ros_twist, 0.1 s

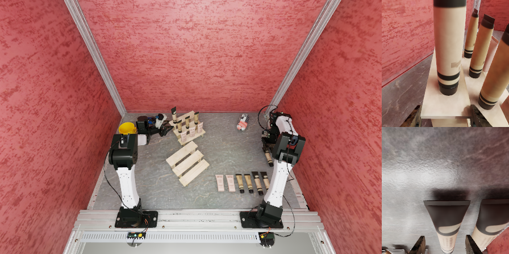R 381 -455 35, -33 1 -94, 0 -100 -1, 43. L 525 179 118, 54 -81 -20, -83 -55 -1, 51. Camera -120 50 894, 63 -1 -78, 0 -100 1

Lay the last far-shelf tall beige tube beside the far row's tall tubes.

right_twist: {linear: {x: -0.021, y: 0.126, z: 0.068}, angular: {x: 0.25, y: -0.50, z: 0.17}}
right_gripper: {position: 0.043}
left_twist: {linear: {x: 0.000, y: 0.000, z: 0.000}, angular: {x: 0.00, y: 0.00, z: 0.00}}
left_gripper: {position: 0.043}
